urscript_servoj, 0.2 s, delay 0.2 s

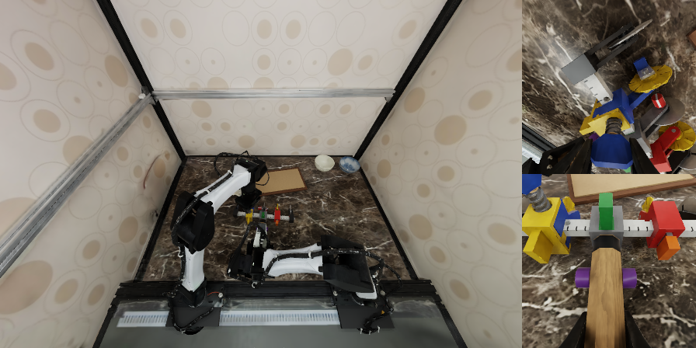R joints 81 120 77 -40 53 83, 194 61 56, 79 -6 -61, -9 -100 -2, 28. L joints -32 115 99 -80 2 -83, 305 112 124, -10 2 -99, 78 -61 -9, 34. Camera -55 64 799, 63 -1 -77, -1 -100 0
servoj([1.4156, 2.0969, 1.3387, -0.6913, 0.9242, 1.4434]) # right
rq_move(181) # right
servoj([-0.5499, 2.0049, 1.7321, -1.4007, 0.0340, -1.4570]) # left
rq_move(164) # left

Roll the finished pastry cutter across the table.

rq_move(255) # right
servoj([-0.5512, 2.0074, 1.7188, -1.3819, 0.0337, -1.4563]) # left
rq_move(177) # left
